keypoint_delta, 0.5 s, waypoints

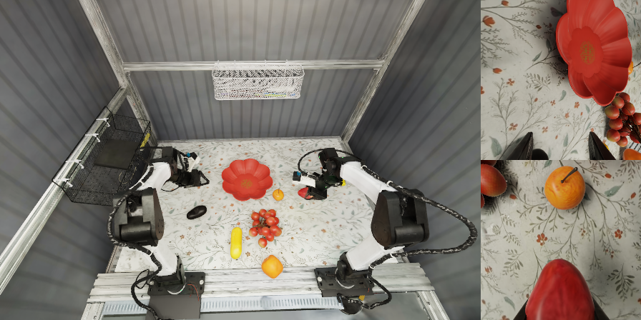R 284 760 448, -33 94 10, 29 0 96, 43. L -175 734 492, 60 75 26, 80 -55 -25, 47. Camera 860, -1 76 65, 100 1 0

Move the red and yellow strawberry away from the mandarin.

R502520415496500547536500513 L500500499496504501503498500
